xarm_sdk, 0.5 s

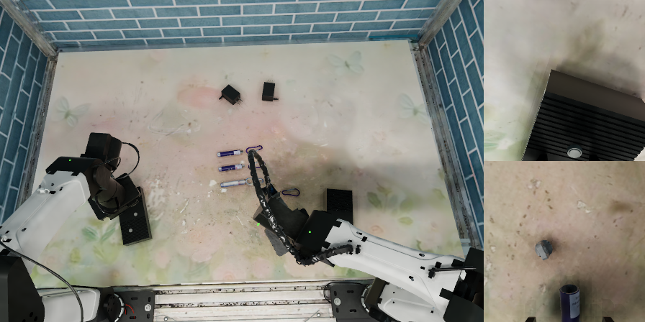R 166 -103 29, 23 12 -97, 46 -89 0, 40. L 236 280 40, -2 0 -100, 56 -83 -1, 25. Camera 52 -13 828, 35 0 -94, -3 -100 -2
right.set_servo_cartesian([166.0, -102.6, 28.8, 179.9, -14.8, 27.6])
right.set_gripper_position(358)
left.set_servo_cartesian([235.6, 280.0, 40.0, -179.4, 0.8, 34.0])
left.set_gripper_position(226)

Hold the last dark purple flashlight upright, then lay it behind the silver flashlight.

right.set_servo_cartesian([165.7, -102.5, 12.7, 179.8, -14.2, 28.1])
right.set_gripper_position(365)
left.set_servo_cartesian([239.4, 279.3, 39.0, -180.2, -0.1, 33.9])
left.set_gripper_position(215)
